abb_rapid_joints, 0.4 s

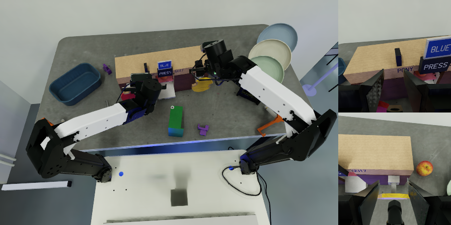R joints 33 81 77 -41 17 17, 366 -138 237, 71 10 -69, 14 -99 0, 46. L joints -49 78 50 0 -51 -18, 344 117 208, 94 9 -32, 7 -99 -9, 34. Camera -150 31 819, 47 -1 -88, -5 -100 -1
T_ROB_R: MoveAbsJ [32.7,80.8,77.4,-41.3,17.4,16.7], vmax, fine, tool0;
T_ROB_R: g_MoveTo 45.5;
T_ROB_L: MoveAbsJ [-48.9,78.5,49.6,-0.3,-50.7,-18.5], vmax, fine, tool0;
T_ROB_L: g_MoveTo 33.7;

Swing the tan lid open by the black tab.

T_ROB_R: g_MoveTo 44.8;
T_ROB_L: MoveAbsJ [-51.4,81.7,50.2,5.8,-56.0,-21.4], vmax, fine, tool0;
T_ROB_L: g_MoveTo 33.5;
